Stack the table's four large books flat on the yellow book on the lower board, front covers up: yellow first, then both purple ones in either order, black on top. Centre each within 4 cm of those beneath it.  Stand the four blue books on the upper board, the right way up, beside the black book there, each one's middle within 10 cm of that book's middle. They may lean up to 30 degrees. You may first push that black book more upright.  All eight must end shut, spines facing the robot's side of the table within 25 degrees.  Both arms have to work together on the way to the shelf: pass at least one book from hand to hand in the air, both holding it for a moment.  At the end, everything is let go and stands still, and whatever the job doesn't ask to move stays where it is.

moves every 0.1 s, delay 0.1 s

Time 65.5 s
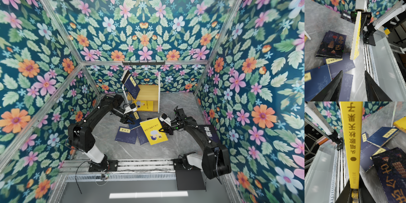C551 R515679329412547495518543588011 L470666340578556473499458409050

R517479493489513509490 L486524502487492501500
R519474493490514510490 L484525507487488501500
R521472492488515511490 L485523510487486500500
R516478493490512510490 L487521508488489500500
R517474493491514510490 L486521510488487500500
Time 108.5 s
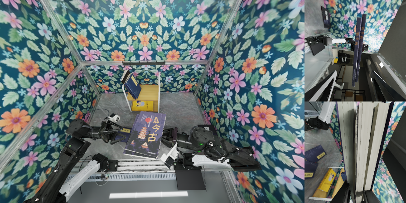C551 R504617297404510527492401508020 L467621299600498496498401514080

R501499502 L498488496505499497500
R501501502 L498490496504499497500
R501502502 L498490496504499497500
R501502501 L498490496504499497500
R501502501 L498492497504499498500
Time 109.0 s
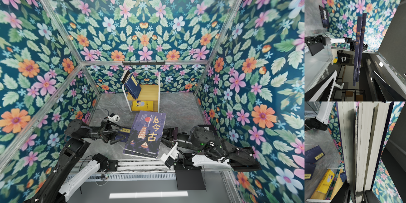C551 R504616297404508527494400507020 L467620299600496496497401513080

R501502501 L499494498503499499500
L499497499
R501502500
R500502500
R500502500 L500502501
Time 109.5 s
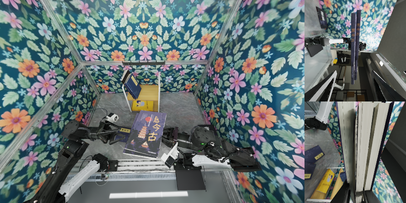C551 R505615298404508527494400507020 L466617298600495496495401510080

R499503500 L501502501
R499503500 L500502501
R499503500 L500502501
R499503500
R499502500 L511501504500506500500
R499502500 L522500508500512500500
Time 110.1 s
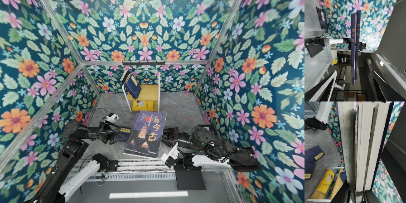C551 R505615298404508527494400507020 L466618298600495497495401509080

R499502500 L531500513500516500500
R500502500 L532499515501516499500
R500502500 L521495508504512498500
R500502500 L515490497506508496500
R500502500 L513487491506505496500
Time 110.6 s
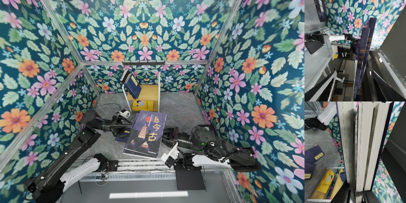C551 R505615298404508527494400507020 L477621305598497481500401515080

L513488489505503496500
L509491496504500497500
L509495501502498498491
L509497503501498499491
L511498502501499499494
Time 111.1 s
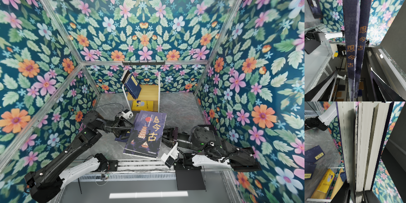C551 R505616298404508527494400507020 L481618300597495476497401510075

L511498502
L511499502
L510498502
L507498502500498500460
L504498502500498500460
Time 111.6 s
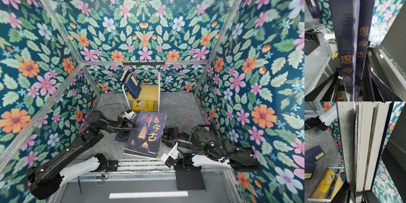C551 R505616298404508527493400507020 L484618300597495476497400509062

L502498502500499500460
L501499502500500500468
L501499501500500500478
L501499501499500500480
L501500501499500500480
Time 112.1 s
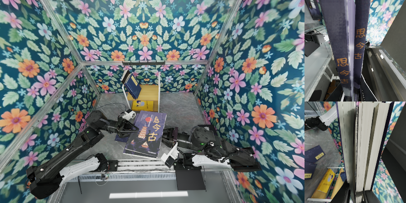C551 R505616298404508527493401508020 L485617300597495478497400508021

L501500501499500500480
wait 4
R500500500500500500514
R500500500500500499506
R501500500500500499530
R501502499500500498521
R514503494499500498518 L499498499
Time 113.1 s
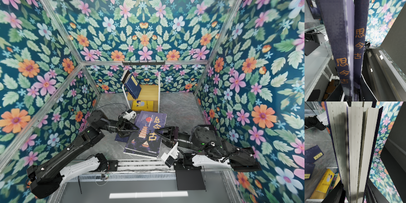C551 R505614298404506528496400507044 L486618301597496478499401512021

R526504491499500497506 L499496498503500498490
R537506489497500497507 L498495498503500498490
R542511493496504496500 L498495498503500498490
R530526505489510497500 L494500508502492500490
R517543518484517495500 L489504518501485502490
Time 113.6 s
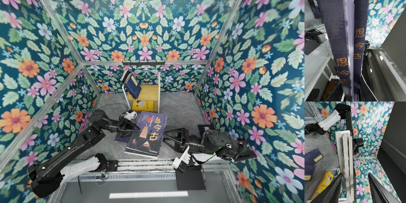C551 R515611291402500520502401510059 L486619301597497478500401513021

R505560535481527491492 L484507525501479504490
R499564529480525492492 L482509530501475505490
R500561523479521495491 L483512532500474506490
R502557520478519498495 L483513533500474506490
R502554519477518499493 L483513534500473506490
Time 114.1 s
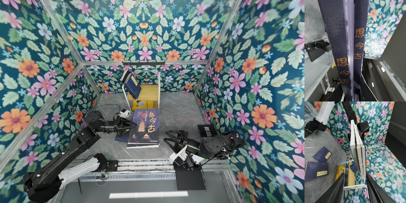C551 R517625299409507541507406532049 L481623309600504502503401516021

R502553518477518500495 L482513534500473506490
R502553518477518500493 L484514534501473505490
R502554517477517500495 L485516534502473505490
R503554516477517500493 L487518535502473505490
R503555516477517500495 L489518534503473504490
